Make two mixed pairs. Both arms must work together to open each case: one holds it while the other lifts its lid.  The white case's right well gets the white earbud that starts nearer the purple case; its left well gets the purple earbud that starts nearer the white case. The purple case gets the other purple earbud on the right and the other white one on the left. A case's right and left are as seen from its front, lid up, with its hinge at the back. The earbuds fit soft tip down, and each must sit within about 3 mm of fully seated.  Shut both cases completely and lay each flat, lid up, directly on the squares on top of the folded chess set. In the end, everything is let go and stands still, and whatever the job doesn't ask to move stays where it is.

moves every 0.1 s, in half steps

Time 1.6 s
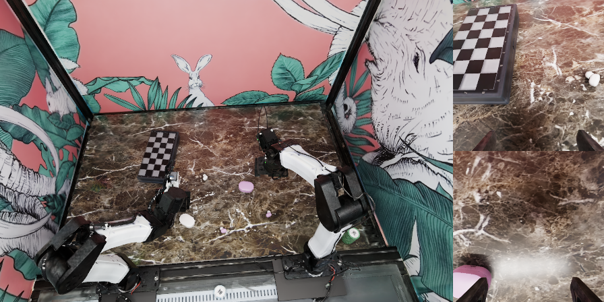C556 R537732380500596526600501499074 L455729363499556583600509496074

R443498467457510499500 L574478510514486492500
R444498464457508499500 L576480509514488492500
R448500464454508499500 L575486507512488493500
R451500464454508499500 L575490504512488496500
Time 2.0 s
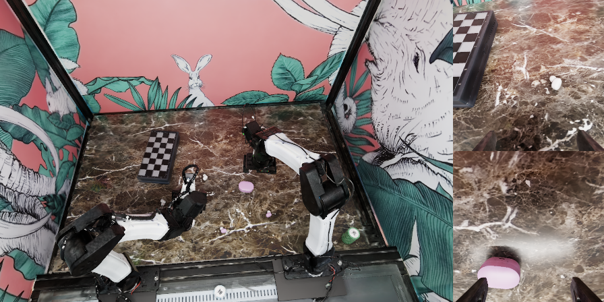C556 R527732379499599510600502496074 L469729362501553585600506495074

R456502463453506497500 L577492503510488497500
R460502460453506497500 L574492503510490497500
R469504461453506497500 L572496499509490498500
R478506459453506497500 L570500498507490500500
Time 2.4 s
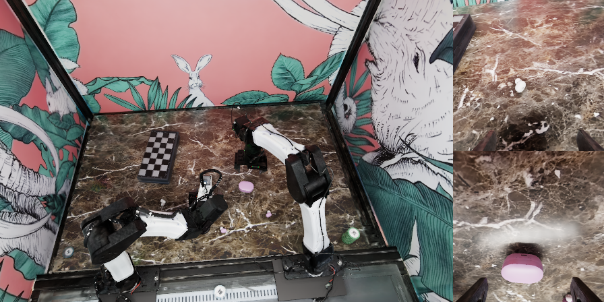C556 R519733380498600494600502494074 L484730361503550586600503494074

R482508459453504497500 L573502498508492501500
R489506458458504496500 L573504498508492501500
R495504459462504496500 L570506498508494501500
R502500462466502495500 L572506497510494503500
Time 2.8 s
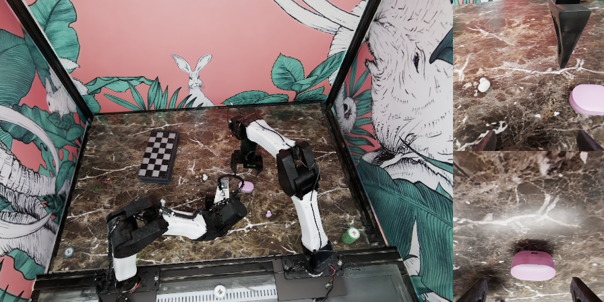C556 R516735378497598480600501492074 L499732360506549587600501493074

R505496466474502495500 L565508497510494503500
R507494470479502495500 L556508498510494503500
R507494470482502496500 L542508499510494503500
R508494474485500496500 L531506502508494504500
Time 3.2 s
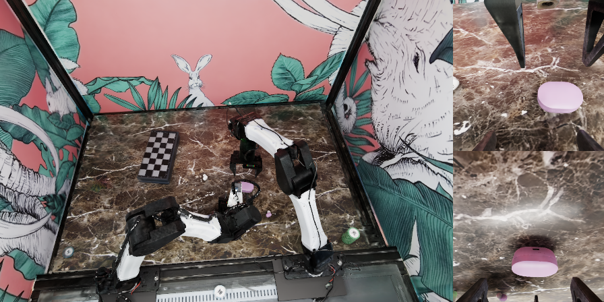C556 R516735377497597476600501492074 L510734359508547588600501491074

R507494475486500495500 L526504501508494504500
R507496480488500497500 L520500503508494504500
R505498484490500497500 L514502502508494504500
R504500489493500498500 L510502503508496504500
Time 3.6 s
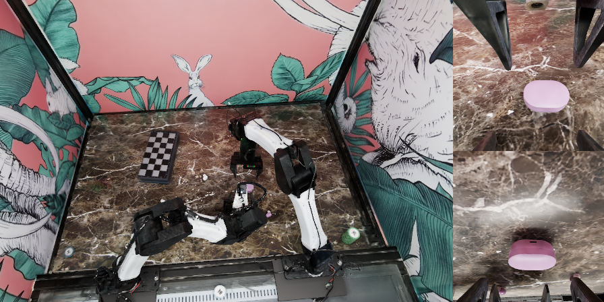C556 R516734375498596471600499492074 L514736358508546589600501490074

R502500493 L510504503507496502500
L512502503508496501500
L515500504508496501500
L515498504508496501500
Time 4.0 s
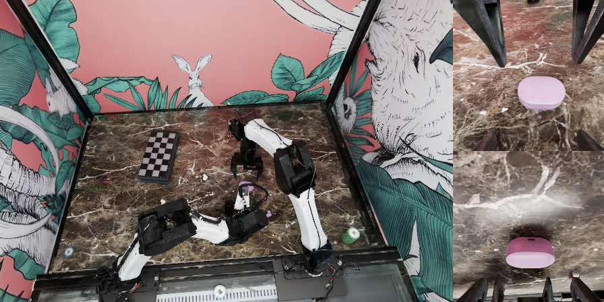C556 R517734374499595470600499491074 L516738358509545589599500490074

L511496504508496501500
L505492506508496501500
L502492506508496504500
L499492506508496504500
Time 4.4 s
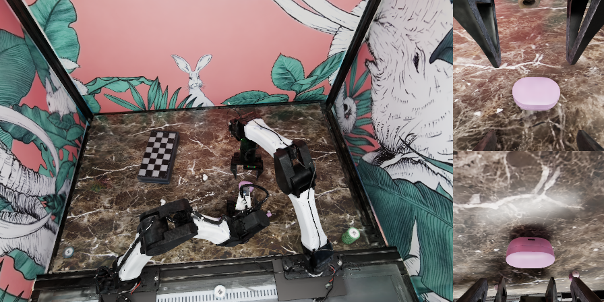C556 R517734374499595470600499491074 L517737358510544589599499489074

L499494506506494505500
L498494504506494505500
L498496504505496504500
L496500501504498505500
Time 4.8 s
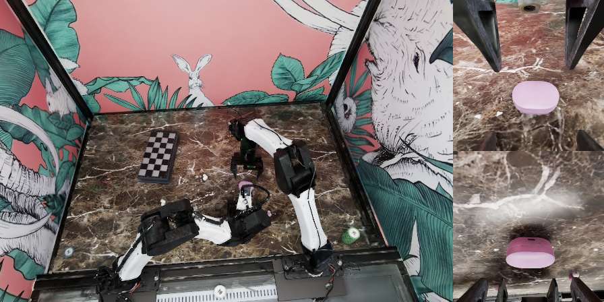C556 R517734374499595470600499492074 L517737358508542590600500491074

L496502501
L497502500
hold
hold
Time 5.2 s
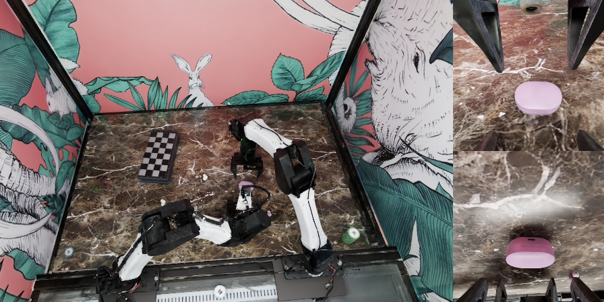C556 R517734374499595470600499492074 L517737358507541591600501491074

hold
R500506497 L502506506
R500514493503502500500 L502512513500502500500
R501524484500504500500 L506520528499506498500
R501526482500506500500 L511522534499508498500
R497518485504506502500 L511520539498508494500
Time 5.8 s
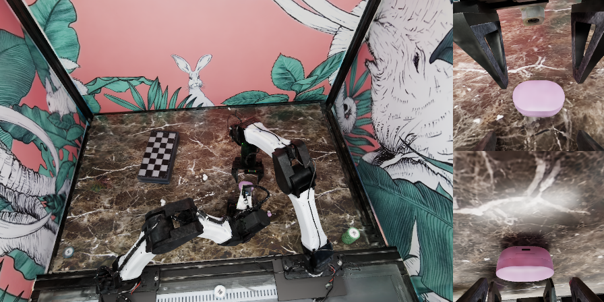C556 R518740372500594467600497491074 L517740361507541591599505490074

R492504493508506504500 L513512531498508494500
R490496497508504504500 L518506524498508491500
R488490501509504506500 L519504523498508491500
R489492498506504505500 L518506524497508490500
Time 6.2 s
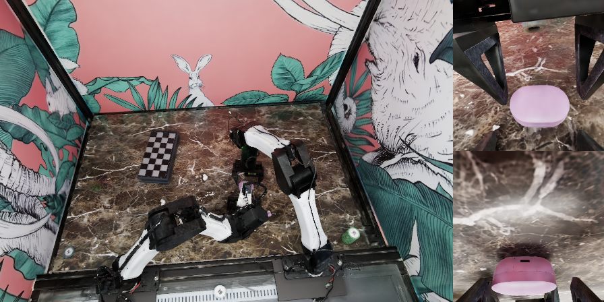C556 R518743371499595468599497490074 L517742364509541591599505488074

R491494494505504504500 L515508527497506492500
R491494494505504504500 L513506525497506492500
R492494493 L515504524497506492500
R491494494 L514504522497506492500
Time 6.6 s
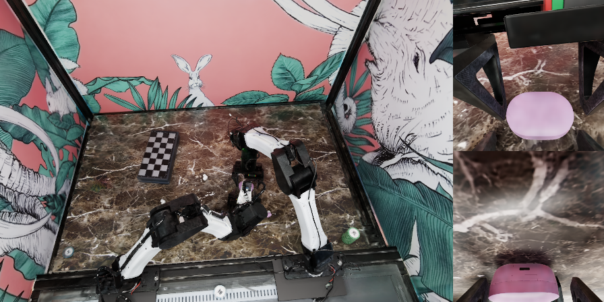C556 R518745371499595469599497489074 L518743366509541591599505488074

R492490496 L513504518497506492500
R492486499 L509504513497504492500
R492484496 L509502508497504492500
R492482496 L509504508497504492500
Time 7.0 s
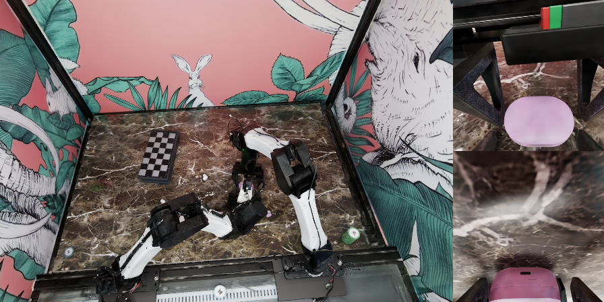C556 R518746371499595469599498489074 L518743367510541591599505487074

R494482495 L509504508497504492500
R494482495 L509504508497504492500
R495484496 L508502507498504494500
R496490498 L505502504
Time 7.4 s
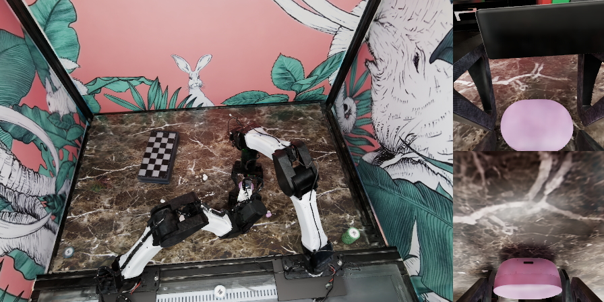C556 R517743370497596471599499488074 L519743368512542590599502486074

hold
hold
hold
hold
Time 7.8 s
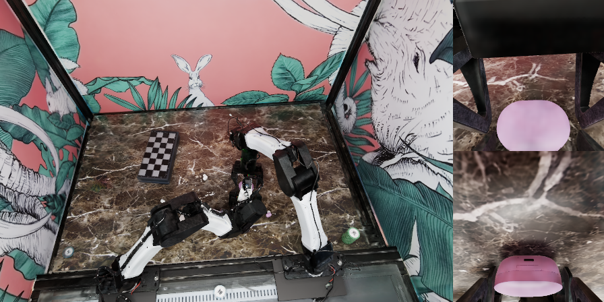C556 R517743370497596471599499488074 L519743368513542590599501485074

hold
R500502500499498498492 L497500500498500501492
R500502500499498498492 L497500500500500500492
R500502500499498498486 L497500500500498500484
R501502502499500498490 L497500500500498500484
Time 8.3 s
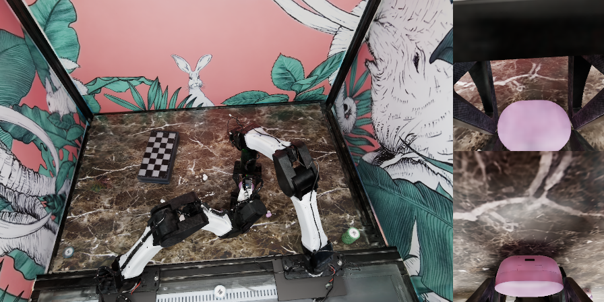C556 R517743370498596471599499488061 L519743369513542590599501485059

R501500502500500500495 L497500500498498501490
R497502502 L500500497498500501494
R497502502 L500500497498500501494
R497502502 L500500497498500501494
R497500502 L500502497498500501505
R497498502
R496492505498500501500 L500506497
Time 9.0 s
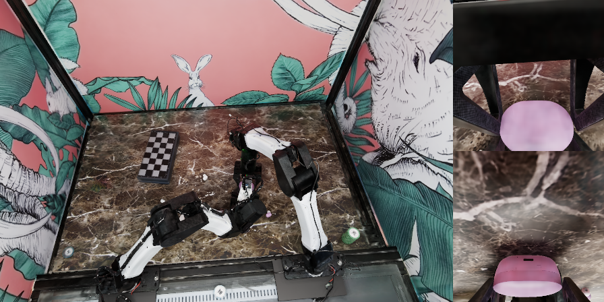C556 R517743370498596471599498489059 L519743369512542590599501486057

R498488507 L500508497
R498484511496500501500 L500510497
R499484513494502502500 L500512497
R499484516494502502500 L500514497
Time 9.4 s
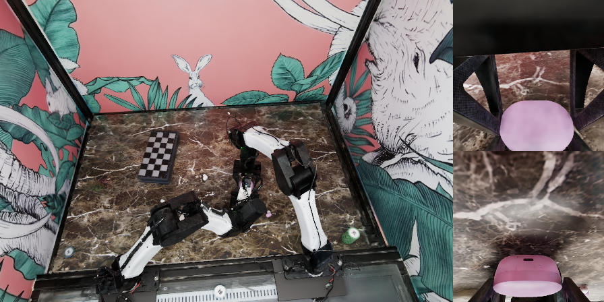C556 R517742371499595469600498490059 L519743370511541591599501488057

R501484514495502504500 L501514494
R502484516 L502512493
R501486519 L501512492497504502500
R503488520 L501512492497504502500
